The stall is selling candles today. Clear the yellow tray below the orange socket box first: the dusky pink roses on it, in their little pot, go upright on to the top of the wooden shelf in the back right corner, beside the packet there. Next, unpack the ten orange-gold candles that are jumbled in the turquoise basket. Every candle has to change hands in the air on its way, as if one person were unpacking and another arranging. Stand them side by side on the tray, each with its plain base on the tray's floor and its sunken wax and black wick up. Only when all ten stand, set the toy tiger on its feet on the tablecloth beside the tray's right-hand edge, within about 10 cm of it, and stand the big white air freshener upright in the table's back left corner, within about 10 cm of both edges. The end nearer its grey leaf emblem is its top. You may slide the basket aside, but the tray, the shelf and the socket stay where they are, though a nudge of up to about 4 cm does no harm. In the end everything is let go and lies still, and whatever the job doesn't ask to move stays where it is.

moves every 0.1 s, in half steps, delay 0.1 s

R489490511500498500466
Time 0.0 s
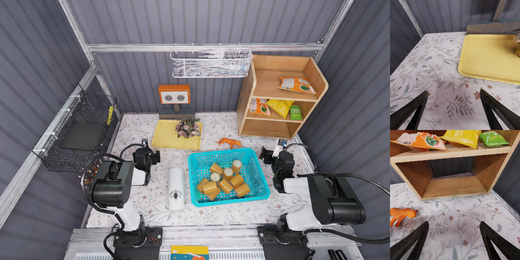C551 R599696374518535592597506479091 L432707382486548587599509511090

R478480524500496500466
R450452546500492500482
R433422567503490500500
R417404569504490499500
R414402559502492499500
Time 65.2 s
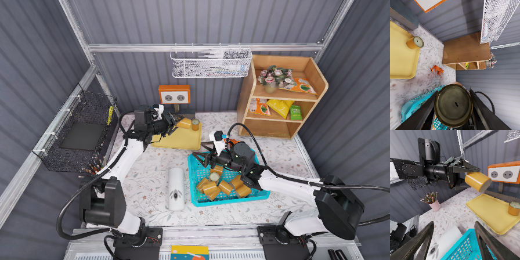C551 R501656351413509548548529583072 L482651386575533557541409499051

R511554501505492461500 L489520554517494535490
R515556496505490458500 L486528557517496538490
R521562491507486454500 L484534558516496543490
R526566488510482447500 L482538572519498551490
R531566484510478444500 L480546572519500554490
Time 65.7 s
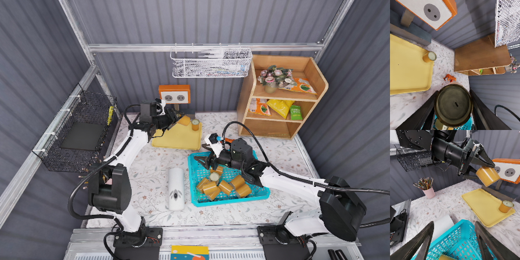C551 R502662351414525544548511587072 L481657397564545562561421494051

R533566474508474445500 L476552567516500556490
R538568468507470444500 L475552562514502557490
R543568461504468444500 L475550560513504559490
R547566456503466445500 L476550557513506559490
R551562448501462449500 L472552552511508560490
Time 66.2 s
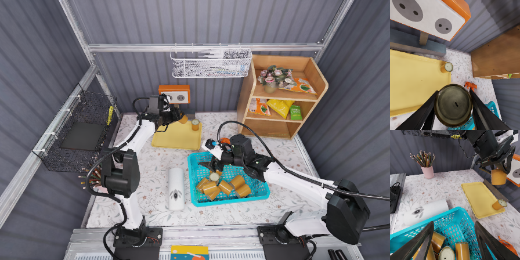C551 R507667348418545536534488593072 L478667410548559565582444489051

R556562441499460450500 L471556548508508559490
R560556433496456452500 L470556543505510559490
R562550427494454454500 L469556542505512559490
R564542420492452458500 L472564542503514559490
R568540412489450460500 L472572545501514560490
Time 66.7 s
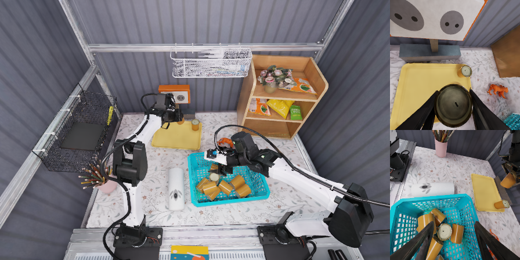C551 R514671341426563522508475597072 L475678420531570565595474482051

R555538427485462468500 L476554531502510544490
R552536427484464472500 L484556528500508533490
R548534428482466476500 L488552527500506523490
R549530429482468476500 L493548536503504518490
R541524438481474482500 L494540528503502513490
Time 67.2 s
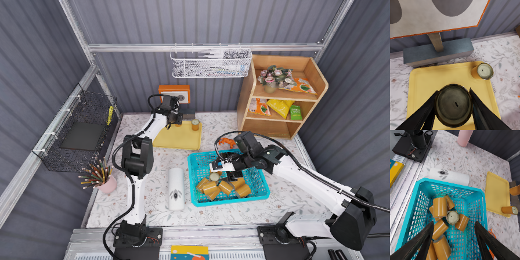C551 R522673332433574508482473595072 L472690426519576562597495477051

R529534449482480486500 L497532525505502509490
R520546457481486489500 L499516528508502507490
R516552462480490490500 L503510533511500504490
R513558462479492489500 L502510532510500503490
R513556465478492492500 L502510526508500504490
